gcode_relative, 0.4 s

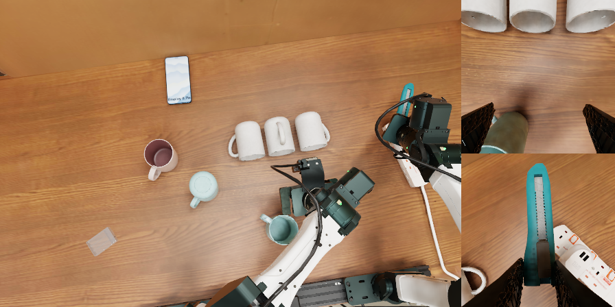R 403 -345 147, 49 -29 -82, -51 -86 0, 32. L 274 -69 120, 32 5 -95, 3 -100 -4, 97. Camera 225 124 957, 20 -3 -98, -15 -99 0

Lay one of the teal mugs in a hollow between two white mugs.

T1 G91 G1 X0.0 Y0.0 Z0.0 A0.0 B0.0 C0.0 S0.0
T2 G91 G1 X-39.8 Y29.2 Z30.3 A-1.7 B14.4 C5.8 S96.9
